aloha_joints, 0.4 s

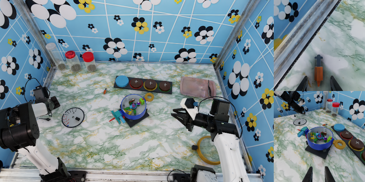R joints -10 57 41 -34 -65 -48, 250 -197 214, 44 83 -33, 88 -47 0, 19. L joints 21 105 49 6 -8 -10, 392 483 19, 54 36 -76, 55 -83 0, 35. Camera -93 -31 884, 56 1 -83, 2 -100 1
[0.374, 1.824, 0.860, 0.102, -0.134, -0.169, 0.38, -0.182, 0.999, 0.719, -0.599, -1.130, -0.833, 0.20]

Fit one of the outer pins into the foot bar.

[0.377, 1.843, 0.865, 0.117, -0.121, -0.153, 0.37, -0.182, 1.000, 0.719, -0.599, -1.130, -0.832, 0.19]
